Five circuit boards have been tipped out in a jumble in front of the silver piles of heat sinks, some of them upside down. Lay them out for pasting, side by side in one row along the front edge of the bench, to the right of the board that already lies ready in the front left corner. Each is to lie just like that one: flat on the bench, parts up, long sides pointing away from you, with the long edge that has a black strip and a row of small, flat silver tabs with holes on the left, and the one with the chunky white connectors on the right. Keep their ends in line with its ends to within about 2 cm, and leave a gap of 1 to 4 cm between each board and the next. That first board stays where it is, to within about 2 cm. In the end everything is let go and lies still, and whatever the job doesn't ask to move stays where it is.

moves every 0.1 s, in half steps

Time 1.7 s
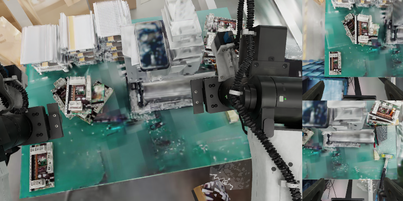C566 R535623311490586549598501518094 L437627293493590544598498519094

L498508524500502502500
L495518550499502506500
L493528574499504508500
L493534588499504510500
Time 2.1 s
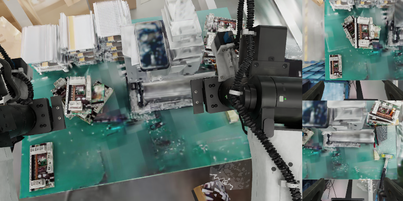C566 R535623311490586549598501518094 L437630300492590542599501517094

L492528584501502510500
L492528584503500510500
L494526584507500511500
L495526590507502513500
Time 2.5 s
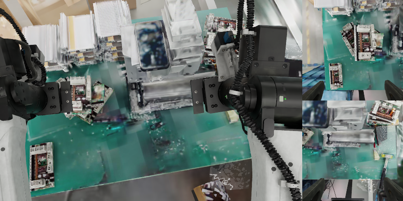C566 R535623311490586549598501518094 L436637312490591541599505514094

L495516568507500509500
L497520568507500511500
L499518572509500511500
L504526585509502513500
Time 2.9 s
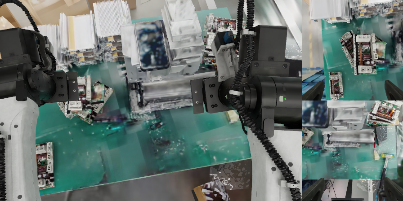C566 R535623311490586549598501518094 L437642322486590542599509512094

L503524571505500509500
L503524573507498509500
L505520575511498511500
L509524587513500513500
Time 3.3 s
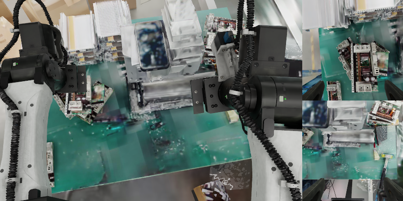C566 R535623311490586549598501518094 L438649331483589542599513511094

L507514569511500511500
L507518567511498511500
L508514565511498509500
L509516567511498509500
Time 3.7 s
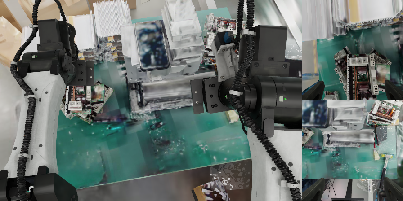C566 R535623311490586549598501518094 L440655340480588543598518510094

L510518561509498509500
L507514551509496509500
L506508545509496507500
L504502539510496505500
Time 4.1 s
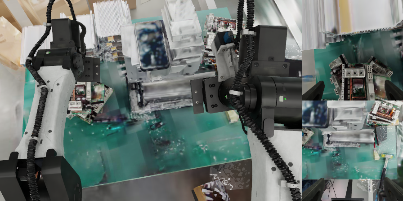C566 R535623311490586549598501518094 L441660345477587544597521510094

L503502534508498505500
L503502532508498505500
L505502531508498505500
L505502531508498505500
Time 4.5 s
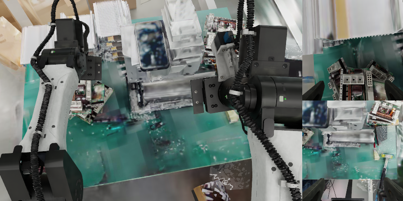C566 R535623311490586549598501518094 L442662348476586545597522510094

L505504529506498505500
L504502524
L502500520
L502492516
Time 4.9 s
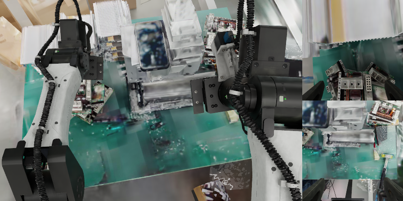C566 R535623311490586549598501518094 L442663349475586545597523510094

L502490516506498501500
L502490516506498501500
L502490516
L503492512
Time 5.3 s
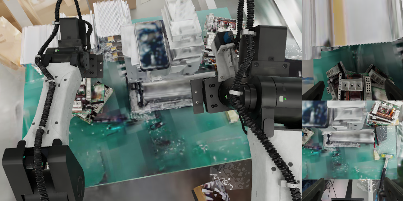C566 R535623311490586549598501518094 L442662351474585546597523511094

L501498508
hold
hold
hold
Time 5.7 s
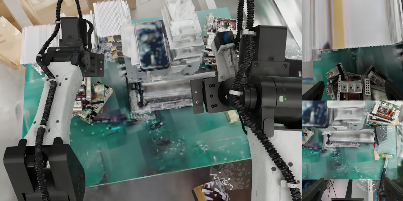C566 R535623311490586549598501518094 L442662351474585547597523511094

hold
hold
L499514492500500496500
L496530483501498492500
L494546477499498492500
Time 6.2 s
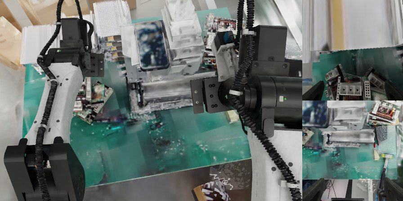C566 R535623311490586549598501518094 L442665351474584547597523512094

L495556471497500492500
L494540477501502494500
L492530481505502494500
L494518483507502495500
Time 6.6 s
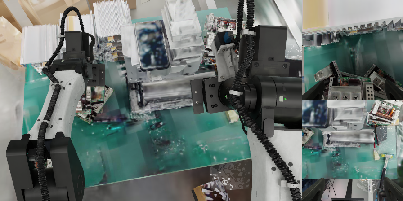C566 R535623311490586549598501518094 L441675349474586544597523512094

L496512483507502495500
L499498488507504495500
L499488490506504497500
L501484488504504496500
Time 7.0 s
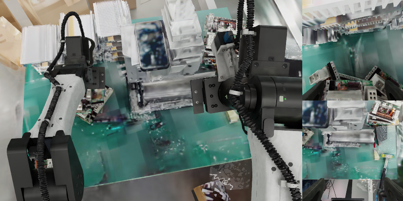C566 R535623311490586549598501518094 L441677349475586545597522513094

L501486486504504496500
L502486484
L502486482
L501484486502502496460
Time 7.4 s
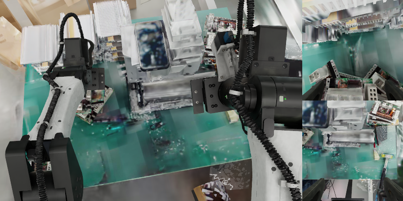C566 R535623311490586549598501518094 L441676348476585546597521513085

L501488492500502498460
L501496494500502498472
L503504494498502500486
L500500496498502500486
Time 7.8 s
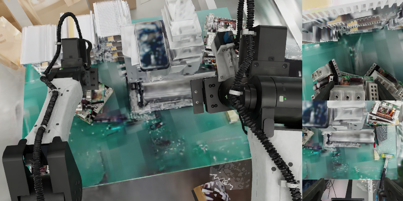C566 R535623311490586549598501518094 L441675347477585547597520513062

L500500496498502500486
L500500496
hold
L502484498
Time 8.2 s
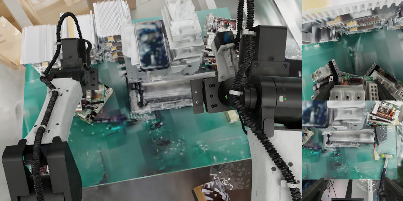C566 R535623311490586549598501518094 L441675347477585548597520512062

L502470500
L506444505
L507420511
L503390488510498501490
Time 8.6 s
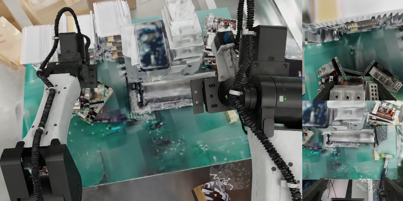C566 R535623311490586549598501518094 L441670347477586546597520511062

L500378460516498498490
L497398427518498498490
L498424417519498496490
L492458417517498496490
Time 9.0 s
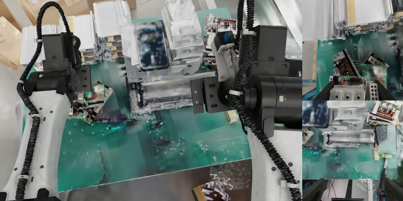C566 R535623311490586549598501518094 L442653335478581554598517513062

L491484425515496493490
L493492431517498494490
L494486437523498494490
L495478469522498496490
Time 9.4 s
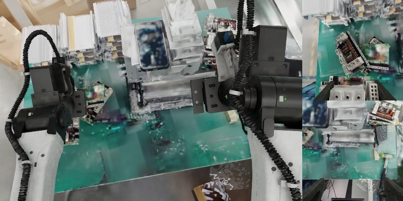C566 R535623311490586549598501518094 L441654318480581555598513515062

L495484473524498496490
L493496469524498496490
L493512449520498496490
L493500467520498498490
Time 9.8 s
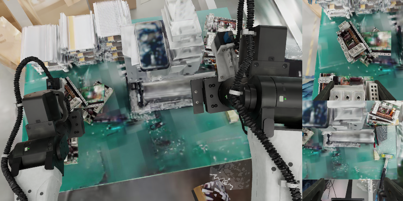C566 R535623311490586549598501518094 L440657307481579559598510518062

L494506483522500498490
L493522487520500496490
L492544475519500494490
L493526487519500496490
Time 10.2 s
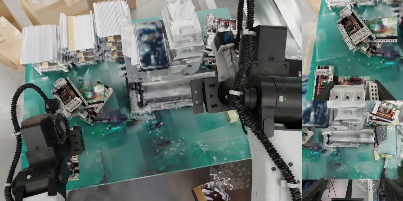C566 R535623311490586549598501518094 L439665298483578560598507520062

L491526509520502498490
L486534525522502498490
L481552526520502496490
L483536526518502498490
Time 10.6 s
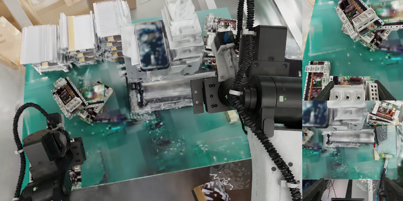C566 R535623311490586549598501518094 L438676294485577562598503521062

L482524542520504500490
L481518552520504500490
L481524550516504500490
L483522547514502499490
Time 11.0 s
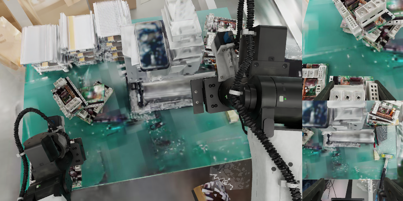C566 R535623311490586549598501518094 L436683297487576563598501520062

L486512545516502502490
L486508541516502502490
L487500535514502501490
L489500531512502501490
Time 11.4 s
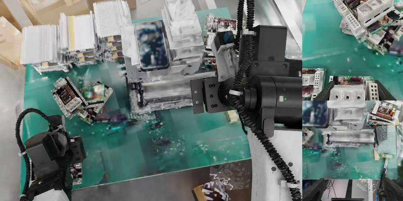C566 R535623311490586549598501518094 L435685299487575565598500519062

L491502527512502501490
L494510523510502501490
L494514522508500501490
L494512522508500501490
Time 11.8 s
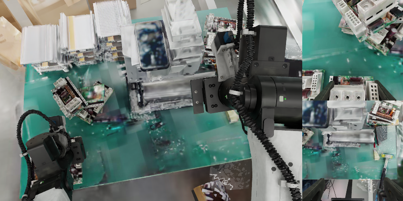C566 R535623311490586549598501518094 L435688299487574566598500519062

L494502523510500501490
L494496523510500501490
L494494523510500501490
L494496522508500501490
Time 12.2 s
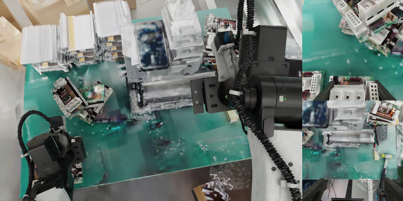C566 R535623311490586549598501518094 L435688300487573567598500519062

L496498520506500501490
L496498518506500501490
L496496516506500501490
L497492514506500501490
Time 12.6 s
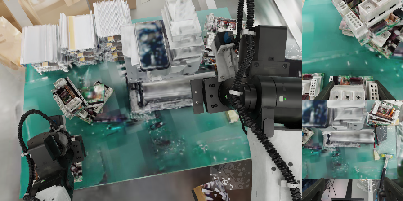C566 R535623311490586549598501518094 L434689301487573567598500519062

L499494510
L499496506
L500498504
hold
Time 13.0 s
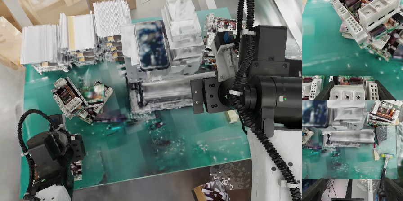C566 R535623311490586549598501518094 L434688302487572568598501519062

hold
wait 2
L504508500
L506516501
L506520499
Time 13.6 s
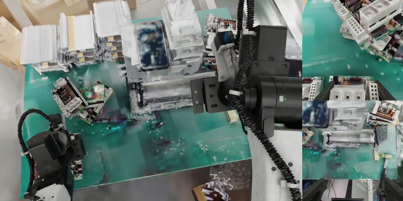C566 R535623311490586549598501518094 L434689303487571569598500519062

L506526497
L507528495
L505526494
L503524494
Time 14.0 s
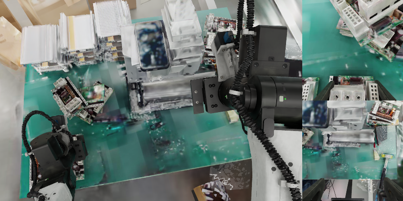C566 R535623311490586549598501518094 L435692303487572569598499519062

L501522494
L501520494
L501516494
L503512494
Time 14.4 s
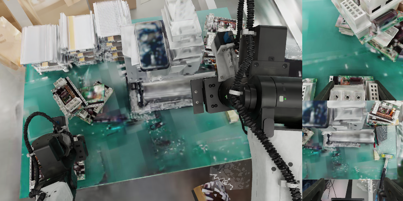C566 R535623311490586549598501518094 L435694303487571569598499519062

L503510492
L503510490
L503512490
L503512490
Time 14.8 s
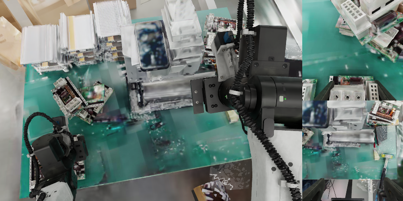C566 R535623311490586549598501518094 L435694303487571569598500519062

L503510490
L501506494
L498504498
L496500500
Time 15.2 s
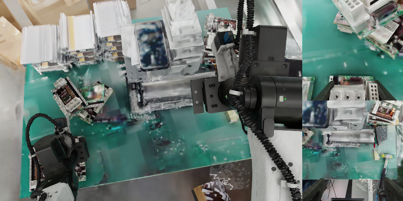C566 R535623311490586549598501518094 L435695302487572569598500519062

hold
hold
hold
hold
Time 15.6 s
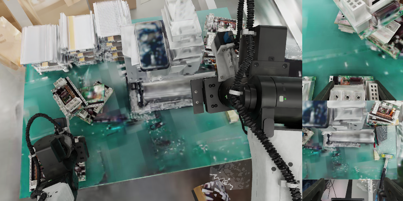C566 R535623311490586549598501518094 L435695302487572568598500519062

hold
L500500500500498500521
L500500500500498500521
L500500500500498500515
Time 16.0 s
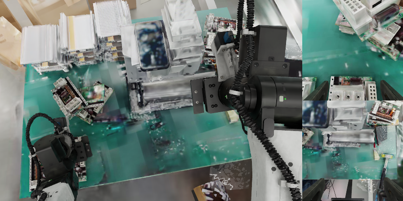C566 R535623311490586549598501518094 L435695302486571569598500520081

L500504496
L502504496
L502504496
L503490490
L504476484
L504452476
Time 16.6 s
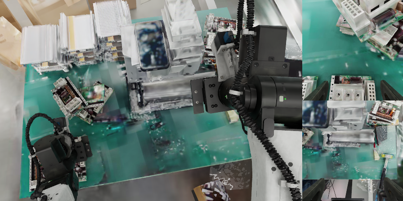C566 R535623311490586549598501518094 L435692302485570570598501520081

L505436468
L508430465494502497500
L508428465492502497500
L506438480480514500500
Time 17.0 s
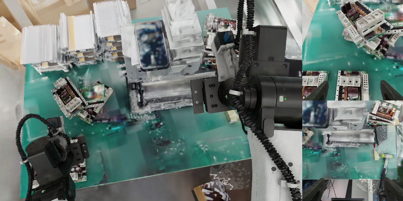C566 R535623311490586549598501518094 L435680299484568571598502521081

L506450497470528503500
L506458517463542504500
L508466523459548504500
L512472525460552502500
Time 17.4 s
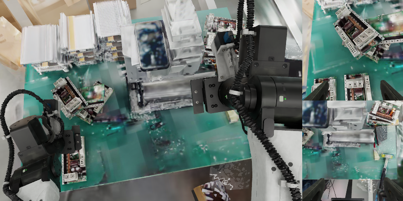C566 R535623311490586549598501518094 L434671305490577563600508505081

L513470527464556500500
L515472528466558499466
L518476524466558497466
L520482520468558495482
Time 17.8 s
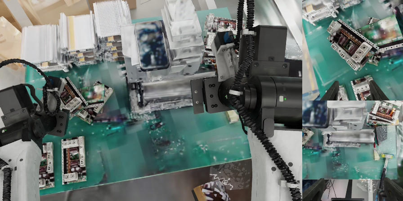C566 R535623311490586549598501518094 L432665314501585553597511480048

L523486516469560491500
L525490512469560489500
L527494511471562485500
L528496505472560483500
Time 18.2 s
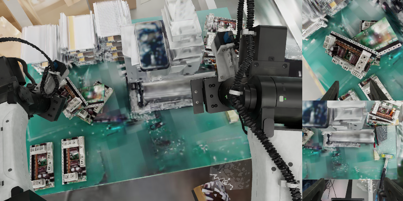C566 R535623311490586549598501518094 L431663322513590542589508455048

L528498497474558481500
L530500485478546482500
L528500479478542480500
L526498478480538478500
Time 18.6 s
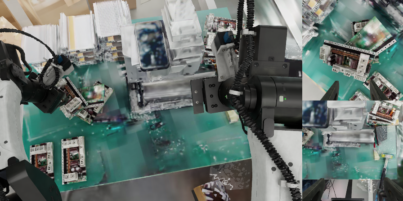C566 R535623311490586549598501518094 L432663326522592531578503437048

L521498486482536478500
L520500478484528478500
L519500474482526478500
L516496475482526476500
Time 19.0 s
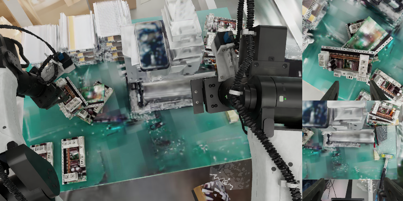C566 R535623311490586549598501518094 L432663328528593525569498428048

L514494481482524478500
L519498474484518478500
L523500466484512480500
L524498464486508481500
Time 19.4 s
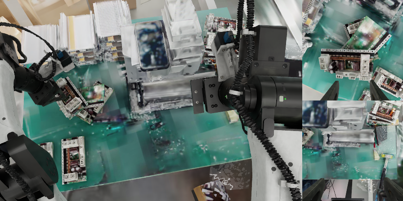C566 R535623311490586549598501518094 L431663329531593520564495423048

L521496470488506481500
L519496474490504483500
L516496475490504483500
L516498475489502485500
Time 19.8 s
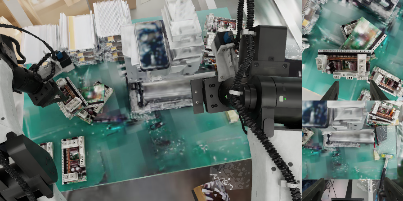C566 R535623311490586549598501518094 L432662328535592519562492422048

L514500479491502489500
L512500483493500491500
L509500489494500495500
L505500492
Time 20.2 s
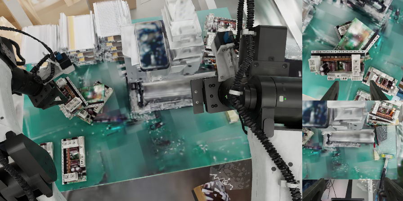C566 R535623311490586549598501518094 L434662326539591516561487422048

hold
hold
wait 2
L506520503496500502500
L514538503492500501500
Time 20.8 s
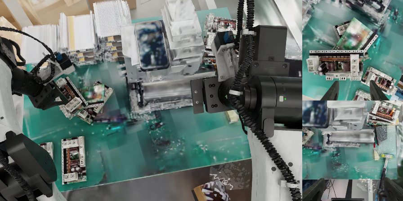C566 R535623311490586549598501518094 L434662325539591515561486422048

L514538503492500501500
L512548503494498501500
L511548507
L507544507
